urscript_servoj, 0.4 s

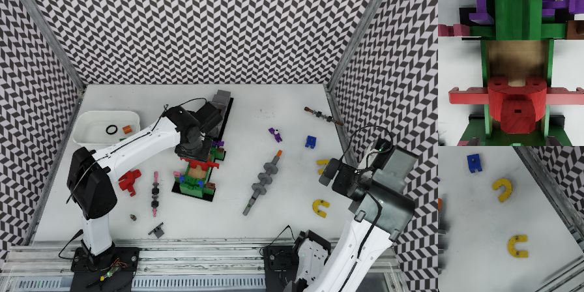R joints -35 44 76 -84 -4 -3, 138 -383 286, 52 -30 -80, -50 -87 0, 105. L joints -47 111 101 -69 -8 -31, 299 23 138, 22 -5 -98, -26 -97 -1, 44. Camera -119 -39 880, 52 -1 -85, -1 -100 1
servoj([-0.6130, 0.7718, 1.3256, -1.4651, -0.0620, -0.0558]) # right
rq_move(0) # right
servoj([-0.8128, 1.9367, 1.7584, -1.2083, -0.1403, -0.5476]) # left
rq_move(148) # left

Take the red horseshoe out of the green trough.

servoj([-0.7985, 1.9510, 1.6729, -1.1029, -0.1387, -0.5418]) # left
